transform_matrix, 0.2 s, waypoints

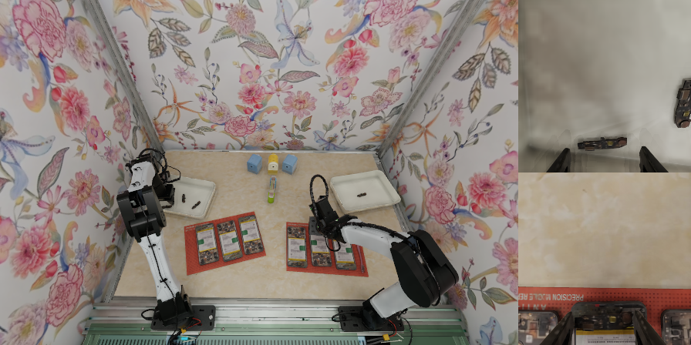R 320 -176 38, 50 -2 -87, -5 -100 -1, 46. L 426 467 29, -2 -2 -100, 4 -100 2, 58. Camera -113 67 913, 63 -1 -78, 0 -100 1
right matrix: 0.865 -0.047 0.499 0.320 -0.045 -0.999 -0.017 -0.176 0.499 -0.008 -0.867 0.038; gripper: 0.046
left matrix: 0.999 0.036 -0.024 0.426 0.035 -0.999 -0.025 0.467 -0.025 0.024 -0.999 0.029; gripper: 0.058

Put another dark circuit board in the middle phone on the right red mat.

right matrix: 0.871 -0.053 0.488 0.319 -0.045 -0.999 -0.029 -0.180 0.489 0.003 -0.872 0.022; gripper: 0.040
left matrix: 0.999 0.034 -0.018 0.425 0.033 -0.999 -0.012 0.470 -0.019 0.011 -1.000 0.037; gripper: 0.057
